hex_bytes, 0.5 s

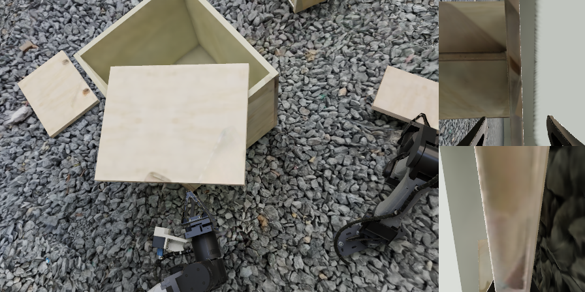R 482 1151 449, 45 29 84, -15 96 -25, 17. L -170 833 156, -27 -4 96, -1 -100 -4, 64. Camera 1191, -12 94 32, 99 13 0

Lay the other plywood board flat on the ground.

7FB82D8356BA8018027397FB7F8A738027E87F152B
